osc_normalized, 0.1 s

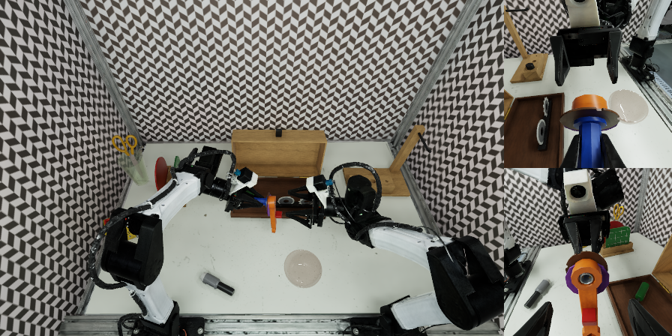R 289 -45 217, 17 98 -9, 98 -18 -7, 71. L 301 48 211, -16 -93 -33, -99 17 -1, 21. Camera -119 57 879, 63 1 -77, 0 -100 -2

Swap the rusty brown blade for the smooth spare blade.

[-0.003, 0.049, 0.003, 0.001, -0.015, 0.005, -0.51, 0.000, 0.000, 0.000, 0.000, 0.000, 0.000, 1.00]
